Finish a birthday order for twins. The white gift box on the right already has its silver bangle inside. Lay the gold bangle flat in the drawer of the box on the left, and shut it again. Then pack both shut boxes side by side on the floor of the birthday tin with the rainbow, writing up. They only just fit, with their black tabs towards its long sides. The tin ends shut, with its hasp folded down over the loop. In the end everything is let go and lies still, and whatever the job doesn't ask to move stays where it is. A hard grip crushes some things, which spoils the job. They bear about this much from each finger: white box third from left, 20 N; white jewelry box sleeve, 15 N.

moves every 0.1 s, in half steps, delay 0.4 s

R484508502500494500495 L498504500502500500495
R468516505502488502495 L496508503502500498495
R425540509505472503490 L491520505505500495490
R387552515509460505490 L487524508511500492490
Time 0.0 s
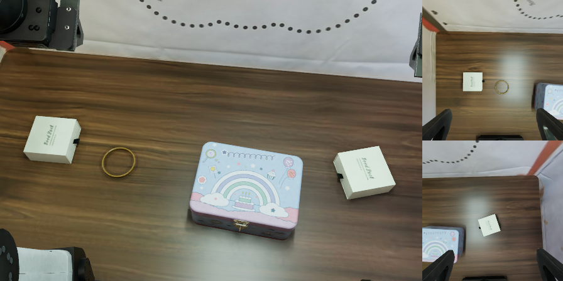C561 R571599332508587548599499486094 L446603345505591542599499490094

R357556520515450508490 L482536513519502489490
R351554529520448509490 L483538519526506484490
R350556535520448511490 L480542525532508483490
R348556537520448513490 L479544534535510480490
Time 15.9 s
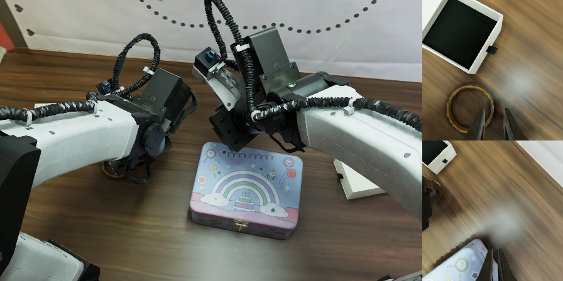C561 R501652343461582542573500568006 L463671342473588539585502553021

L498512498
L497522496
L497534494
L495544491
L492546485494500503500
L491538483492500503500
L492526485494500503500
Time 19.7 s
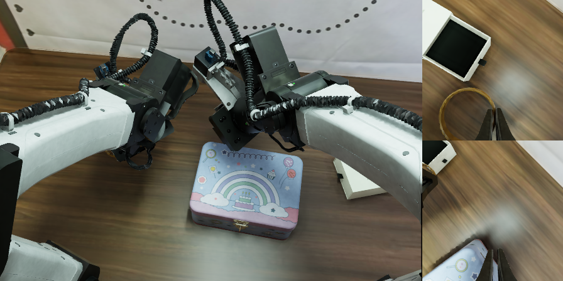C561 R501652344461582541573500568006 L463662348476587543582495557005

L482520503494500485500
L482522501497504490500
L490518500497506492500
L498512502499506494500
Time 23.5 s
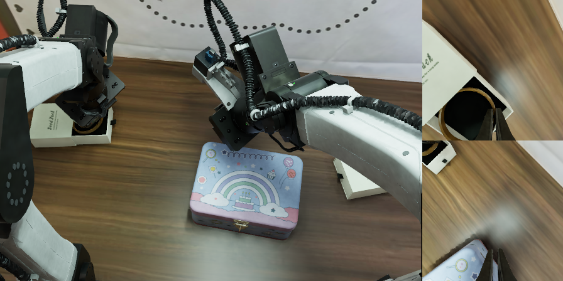C561 R501652344461582541573500568006 L445668362486594532566485573005

L500498500500500500507
hold
hold
hold
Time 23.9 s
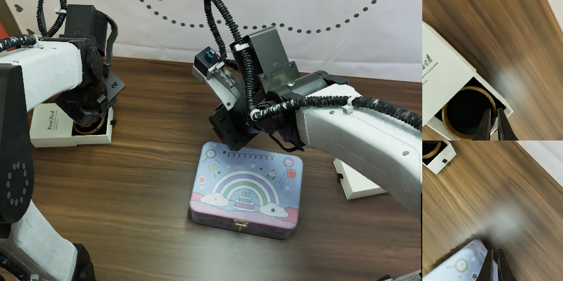C561 R501652344461582541573500568006 L445668362486594532566485573012

L502482500
L502468500
L498454498506506499495
L494440499512514500495
L477442495524532500493
L466456489535548501494
R486498502503498504500 L457476484541560502500
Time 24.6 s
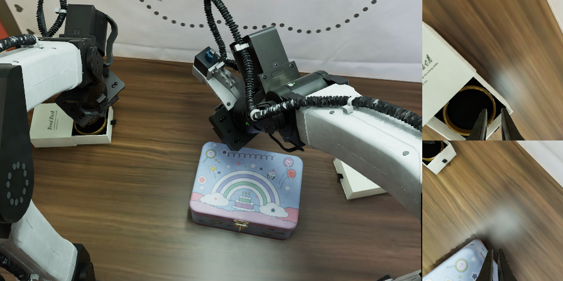C561 R501652344461582541573500568006 L445667362486594532567485573015

R473496506505494505500 L463478497549570503500
R434496516510488513500 L470468515557578503500
R395494526517480520500 L473458524565584504500
R357504534525474529500 L475454524570586506500
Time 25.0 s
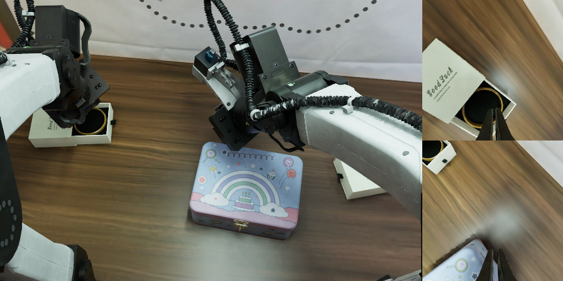C561 R501652344461582541573500568006 L440662358491591542574478563003

R340512538527472534500 L479452521570588508500
R343528542528472536500 L487460520566584508500
R347534543528474538500 L494474515560580507500
R370524536527480534500 L492492515547562505500
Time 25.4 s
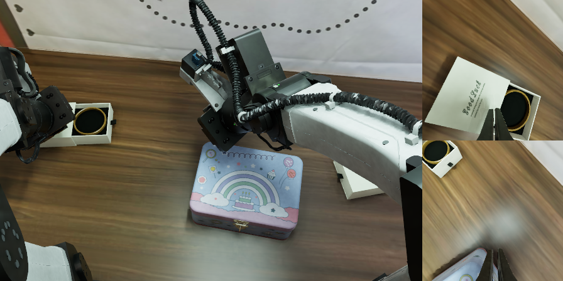C561 R494654345458581541569500572006 L430663354507581558587467536002

R387512529525486531500 L479500519539544506500
R402500521520490527500 L483504521531528505500
R409500516515494522500 L489508518525518506500
R425504509511496519500 L494514513515512506500
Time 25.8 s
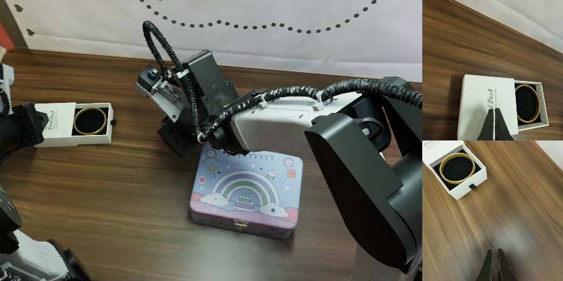C561 R474666349445574540559501580006 L424664353528567569592462500002

R438508503508498513500 L495524507509508505500
R458500504508500511500 L498524502
R473492506507500509500 L498524498
R481486507507502509500 L499522496494498503500
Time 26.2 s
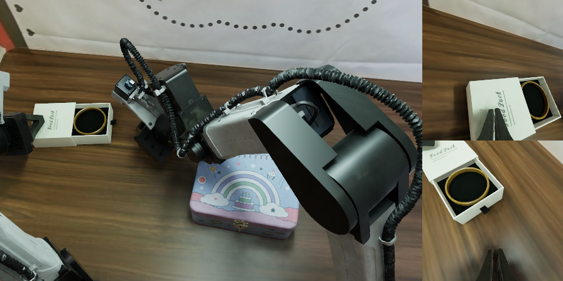C561 R462671351438567541555500583006 L421666354537557573591463482002

R483486507507502507500 L499524494492498503500
R484488504505502507500 L499524494490498501500
R484490504505502507500 L499524494490498501500
R486492502505500505500 L501522494490498501500
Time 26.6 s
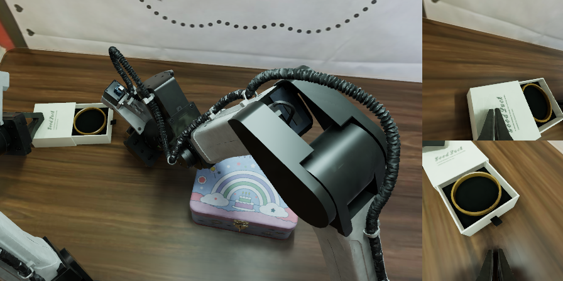C561 R458673350436565540554501584006 L421666356539553575591465477002

R490496501 L501522494490496500500
R496498501 L499522494490496500500
R498500500 L499522492490496500500
L499522492490496500500
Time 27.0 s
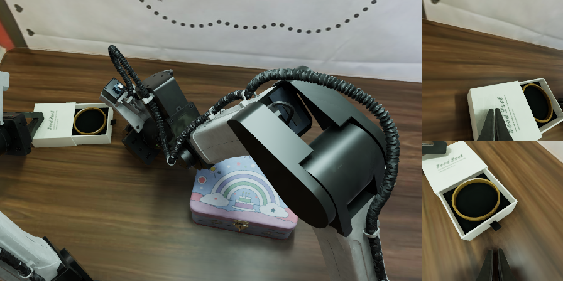C561 R457672351435563542555501584006 L421666356539553576591466477002

L499522494490496500500
L501522494490496500500
R488506498 L499522494490496500500
R473510496 L499522492490496500500
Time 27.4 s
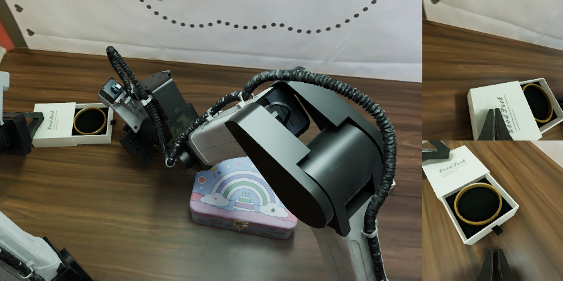C561 R456672351434562543555500584006 L421666356539553576591466477002

R455512495 L499522492490496500500
R445510494 L499522494490496500500
R441506497 L501522494490496500500
R441504497 L499522494490496500500
R447506496495502497500 L499522492490496500500
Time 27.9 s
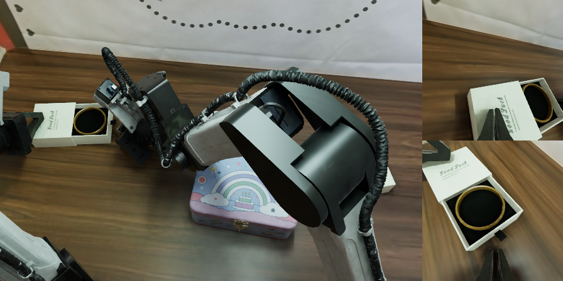C561 R453672351434562543554500584006 L421666356539553576591466477002

R452506493495504495500 L499522492490496500500
R465506493493504495500 L501522492490496500500
R474504492493502495500 L501522494490496500500
R491508493493502493500 L501522494490496500500
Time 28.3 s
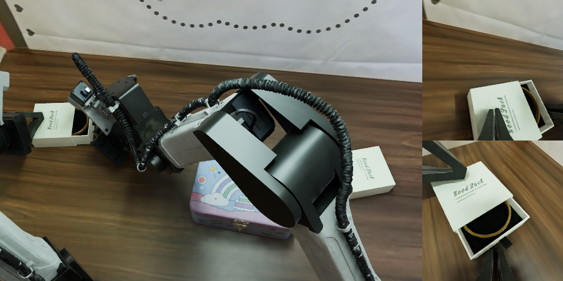C561 R441672351432560543554500584006 L421666356539553576591466477002

R499510494495502495500 L503524491490496498500
R501512492495500495500 L502522490490496498500
R501512492 L502522490490496498500
R501512492 L504522489490498498500
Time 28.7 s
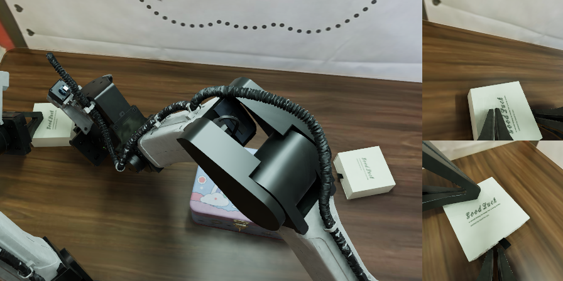C561 R434671351433560544554500584006 L420666356538553576592467477002

R501510492 L504522489490498498500
R501510492 L504522489490498498500
R501510492 L504522489490498498500
R501508492 L504522489490498498500
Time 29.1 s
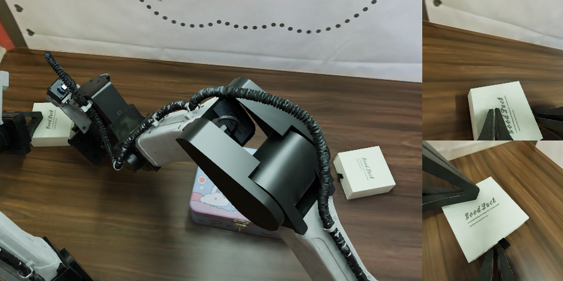C561 R434671351434560544555500583006 L420666356538553576592468477002

R501508494 L504522489490498498500
R502504498 L504522489490498498500
L504522489490498498500
L504522489490498498500
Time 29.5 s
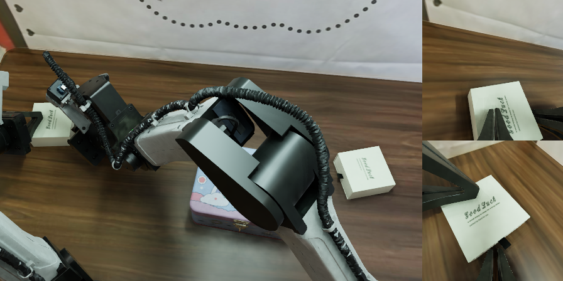C561 R434672351434562544555500583006 L420666356538553576592468477002

L504522489490498498500
L504522489490498498500
R514486502 L504522489490498498500
R527476502 L504522489490498498500
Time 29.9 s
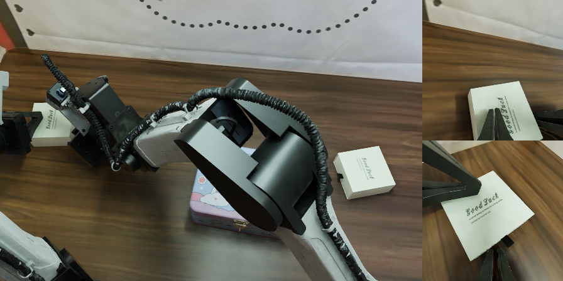C561 R434673350435563543555500583006 L420666356538553576592468477002

R562446497500502500518 L504522489490498498500
R596416492500504500518 L504522489490498498500
R618386466505522503510 L504504489490498498500
R620364451509540507500 L504486489490498498500
R622380427511554506500 L512458486491502497520
R620406413509562505500 L521430481494506499520
R631438405506570501500 L563426462508528501511
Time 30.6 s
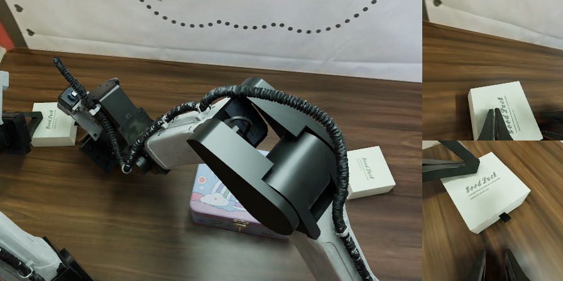C561 R442671347437566541556502583023 L420666356538553576592468477002

R646456411504578499500 L601428446522548501500
R659468413504584497500 L639438428534568497500
R667478414504588497500 L669446414537580492500
R673496413506590497500 L682444408543586489500
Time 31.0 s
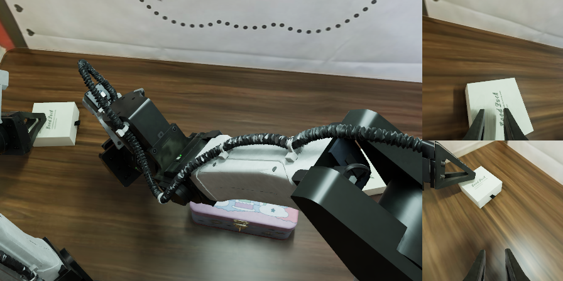C561 R458653333444562555571501571023 L421663354538556574592468478021

R681514412507592495500 L682436406547586489500
R687532415509592491500 L679432402549584487500
R692538418511590490500 L675428401549582487500
R672540450517580491500 L660436409544574483500
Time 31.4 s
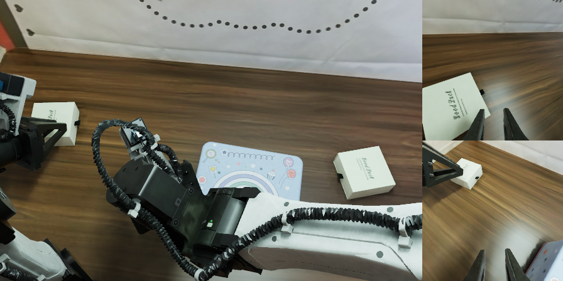C561 R476647313465563570591504542023 L440659343559551563580477444021

R648538478523570490500 L644444420538566482500
R615538511531554491500 L618468440525550478500
R588540533535540491500 L603486458514538476500
R565534543535528491500 L576496482511526476500
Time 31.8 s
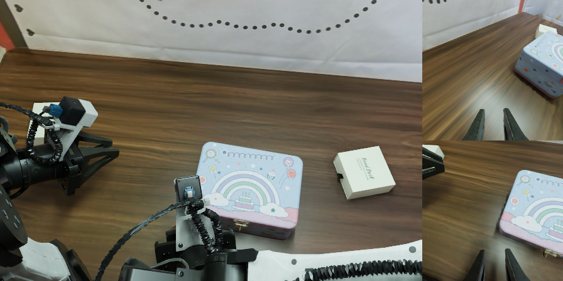C561 R492653298488566574599504513023 L463655330580543542550491414021

R547526543533520493500 L561494499509518478500
R532506536528512498500 L536480513509508478500
R527492528524506498500 L522474511505502479500
R526482522520502497500 L512468510503500481500
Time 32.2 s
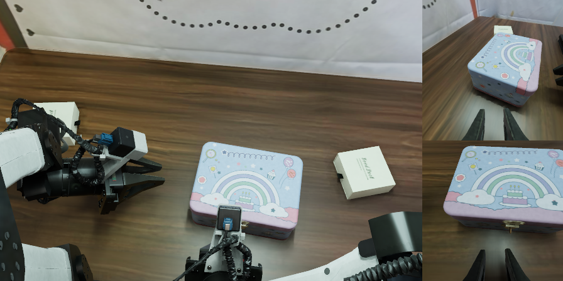C561 R505663296511562578599500487023 L482656318591538518520498402021

R529480520517500491500 L510468502499502482500
R533482519515500490500 L512470498497502482500
R535482519514500488500 L512470496497504482500
R529484516513500490500 L512472496500504484500
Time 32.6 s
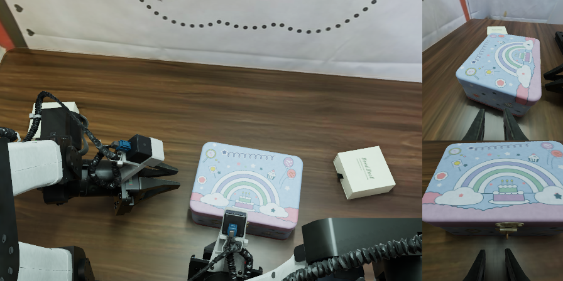C561 R506667298515557581598503480023 L486659319592536516516502401021

R516482512509500493500 L508476497500502488500
R511486506505500495500 L506482499501502492500
R509490503 L502488500
R506494501 L500492500
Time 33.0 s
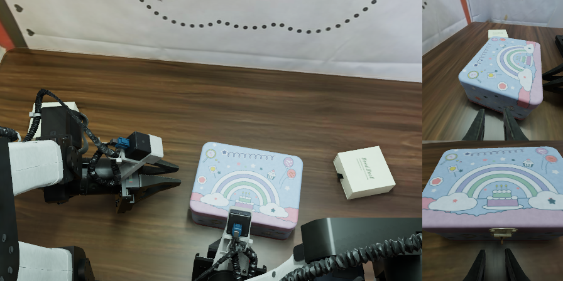C561 R508667300516554583598502480023 L487657319593533515516501401021

R504498499 L500496502
hold
hold
hold
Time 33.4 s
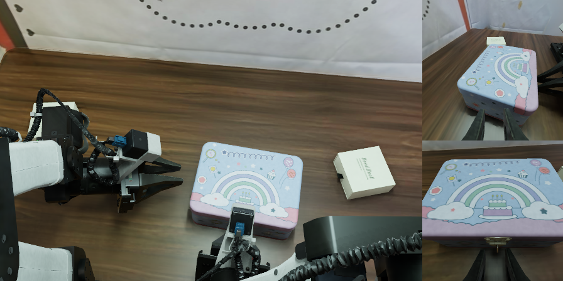C561 R509665301517550585598501480023 L488655319595528514515499401021

hold
R501506506500502500500
R504510514500506500500
R502510512
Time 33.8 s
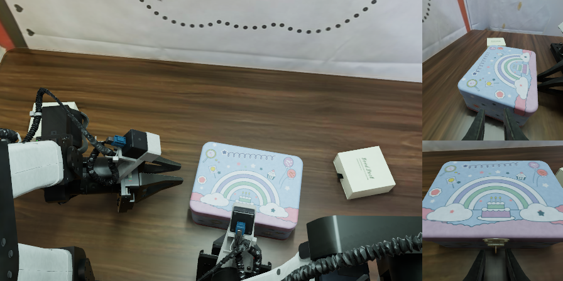C561 R509665301517550585598500480023 L488655319595528515515500401021

R497508507
R492508501
R490508500
R490508500
R490508500
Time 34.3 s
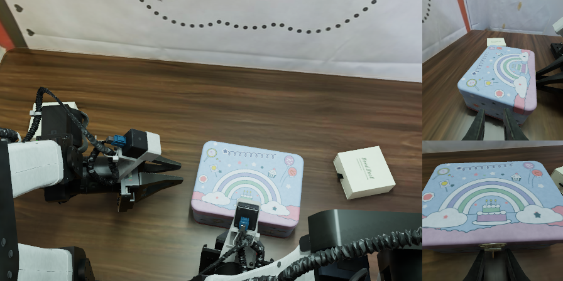C561 R511665302520550584597500477023 L488655319595528515515501401021

R492508501
R494506501
R496504501
hold
hold
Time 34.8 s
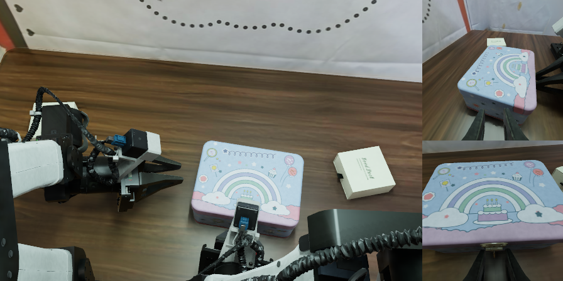C561 R511665303520550584597501477023 L488655319595528515515501401021

R500500500500498498495
R500500500500500498495
R502500500500500500495
R500500500500500500495
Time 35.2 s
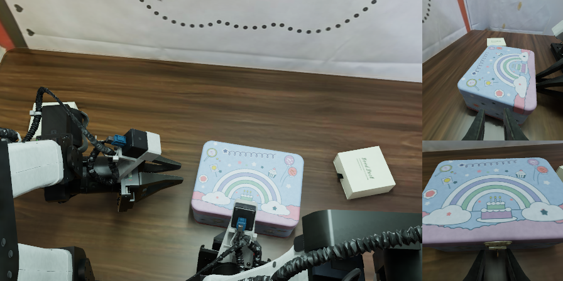C561 R510666303519550584597501477023 L488655319595528515515501401021

R500498500500500500495
R500498500500500500495
R500498500500500500508
hold
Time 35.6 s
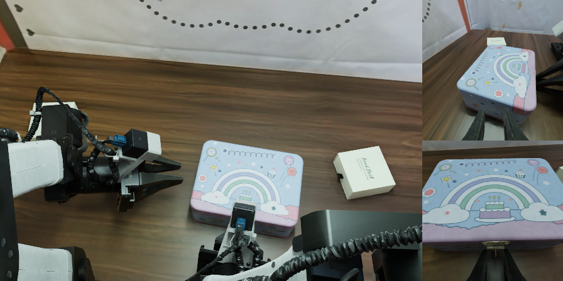C561 R510666303519550584598500478018 L488655319595528515515501401021

hold
hold
hold
R500498498492500503500
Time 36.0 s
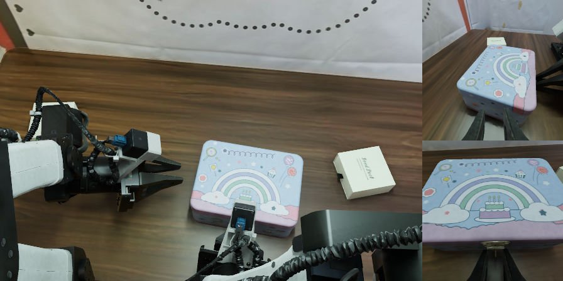C561 R510666303519550584598500478018 L488655319595529515515501401021

R499498496483500505500
R499498494469500507500
R499498490457500509500
R498502486449500510500
R493506481445498510500
R490506477443496511500
R486504476441494511500
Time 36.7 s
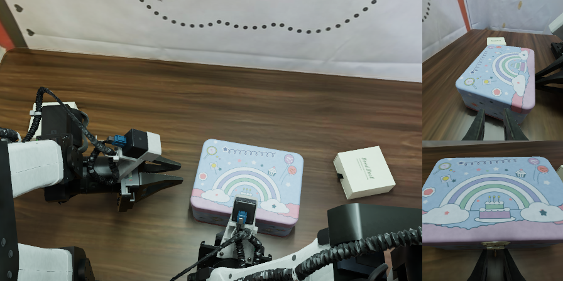C561 R510665303519556581597500477018 L488655319595529515515501401021

R482498474439494513500
R482496474437494514500
R482494472437492514500
R484490472437490514500
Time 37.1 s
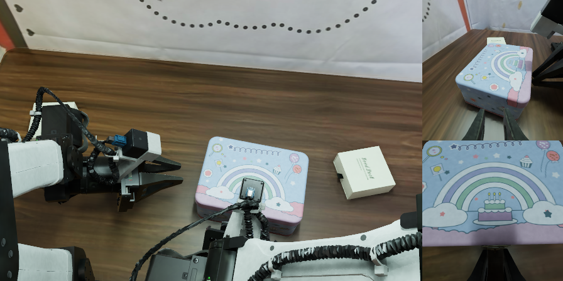C561 R512665303517573566597499475018 L488655319595529515515501401021

R483482470440490515500
R483474470440490515500
R484450474444490517500
R485430480446490516500
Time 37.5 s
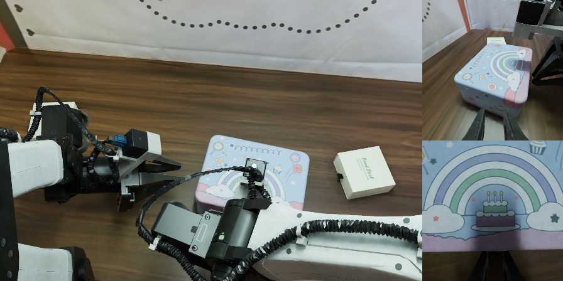C561 R511665303514588545597498474018 L488655319595529515515501401021

R486418490460490514500
R490414498469490511500
R495420505483490505500 L510500497500506500500
R498422516494492503500 L519500493500510500500
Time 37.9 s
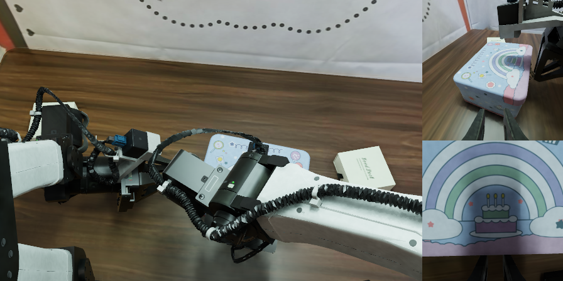C561 R511661303509597522597496475018 L488655319595529515515501401021

R499436520502494502500 L538502486500520500500
R499446522506494501500 L550504484500526500500
R498464516504496499500 L547504493502526500500
R498476510 L537504503504518499500
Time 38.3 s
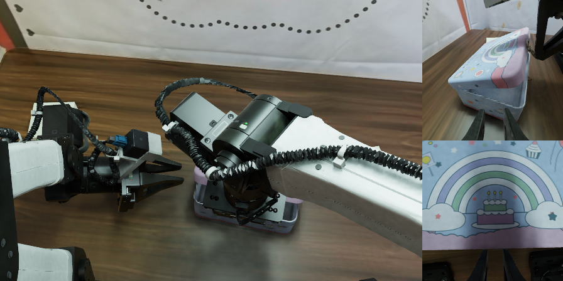C561 R511649306506599514597497476018 L488655319595529513513501401021

R495486505 L520504511506508499500
R494488503 L510504511506502499500
R494488503 L502504512
R494488503 L502506512
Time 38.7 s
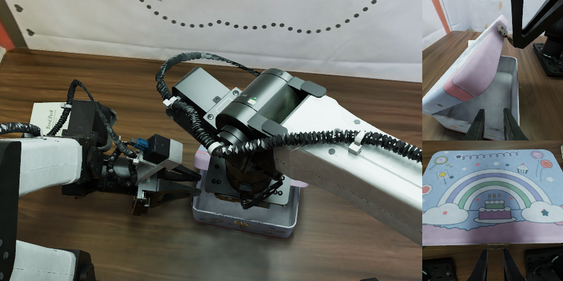C561 R512642309506598516598497478018 L496655314596528497498497400021

R492490503 L501506510
R492494503 L501506510
R494496501 L501504506
R494498501 L501502504
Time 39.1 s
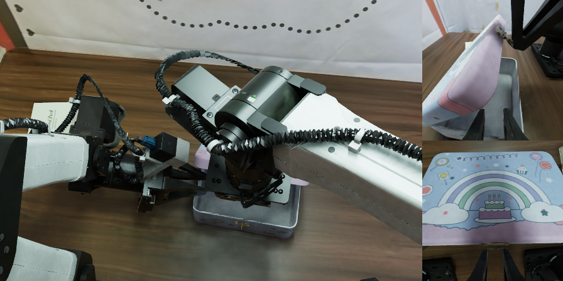C561 R512642309507598516598497479018 L498655314596528495495498400021

R494498501
R494500501
R496500501 L500502498
R496500501 L499502496
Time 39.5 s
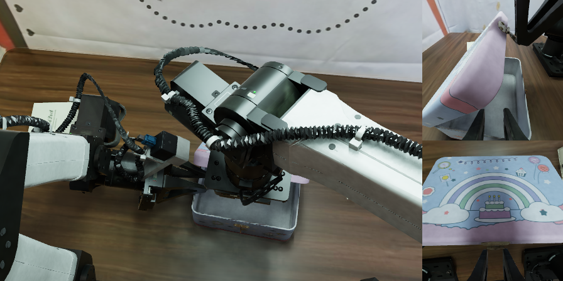C561 R512641310507598516598497479018 L498655315596528496496500400021

R496500501 L499502496
R496500501 L499502496
R496502501
R496502501
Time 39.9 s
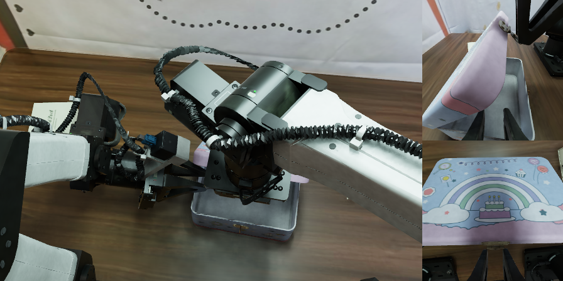C561 R511640310506598516598497479018 L498655316596528496496500400021

R496502501
hold
hold
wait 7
R500500500502500500517 L500514498
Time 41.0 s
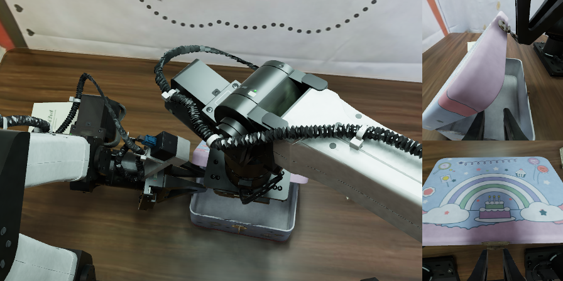C561 R511640310506599516598498479018 L498655315596528496496500400021

R500500500502500500517 L497530494
R502500498500500500511 L497542492
R504500497 L497542496
R503514495502498500500 L498530502507500503500
R503528493 L494530501503498508500
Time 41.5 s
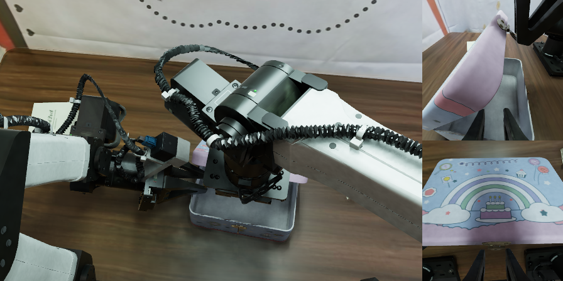C561 R511640310505599516598498479029 L498656315596528496496499400021

R507530505512498498500 L494530501502496512500
R509522517522498499500 L494530501500496514500
R509492547544498495500 L492530501500496514500
R512468569560498493500 L492532501500496514500
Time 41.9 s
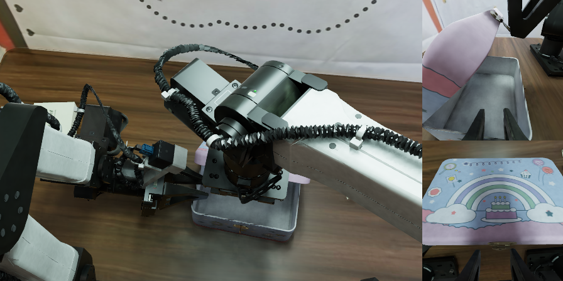C561 R511641310505598517598499479034 L498658314597522494494500400021

R517454586571498489500 L492530501500496514500
R521452598579500486500 L492530501500496516500
R522454608580500484500 L492532501500494516500
R521454612580500484500 L492532501498494516500
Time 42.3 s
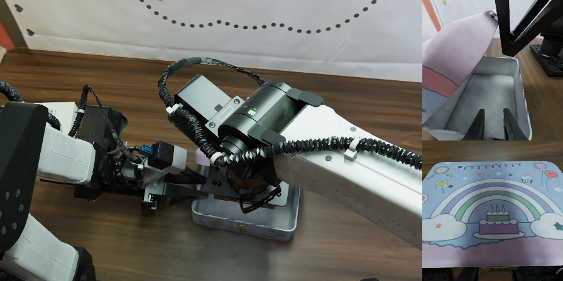C561 R512645312507597524598498479034 L498658314598521494493501400021

R520458616579500486500 L492532501500494516500
R520458620577502488500 L492532501498494516500
R520460608568504492500 L492532503498494516500
R514458595556502496500 L492532503498494516500
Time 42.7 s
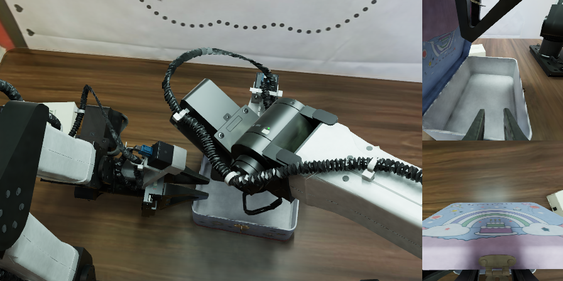C561 R514641324512584552598498480034 L498658314598521494493501400021

R504458566542502498500 L492532501498494516500
R501462544530502499500 L492532501498494516500
R500472526520504501500 L492532501498494516500
R504484516514504500500 L492532501498494516500
